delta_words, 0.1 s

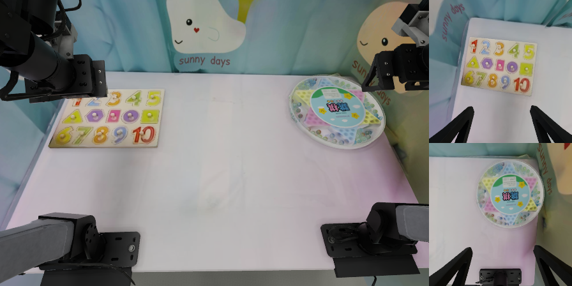R 361 314 332, -2 93 36, 100 0 4, 91. L -263 337 327, -11 88 47, 98 4 17, 82. Camera 546, 2 86 52, 100 -2 0

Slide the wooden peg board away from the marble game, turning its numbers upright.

R right 0 open 1 L left 9 up 16 near 19 tipnear 7 cw 7 tipright 3 open 10
